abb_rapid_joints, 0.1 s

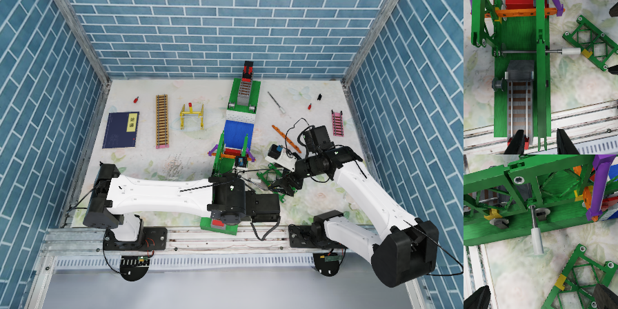R joints 16 57 40 -52 -36 -44, 169 -152 144, 11 65 -75, 93 -33 -15, 92. L joints -90 98 92 -79 -29 -78, 77 -17 209, 49 -9 -86, -19 -98 -1, 31. Camera -171 13 890, 49 -3 -87, -1 -100 2
T_ROB_R: MoveAbsJ [16.1,56.6,40.5,-52.4,-36.1,-44.0], vmax, fine, tool0;
T_ROB_R: g_MoveTo 91.7;
T_ROB_L: MoveAbsJ [-90.5,97.6,91.8,-79.1,-29.3,-78.3], vmax, fine, tool0;
T_ROB_L: g_MoveTo 30.5;

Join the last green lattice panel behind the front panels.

T_ROB_R: MoveAbsJ [17.9,60.8,45.9,-60.3,-25.3,-35.8], vmax, fine, tool0;
T_ROB_R: g_MoveTo 92.4;
T_ROB_L: g_MoveTo 30.1;
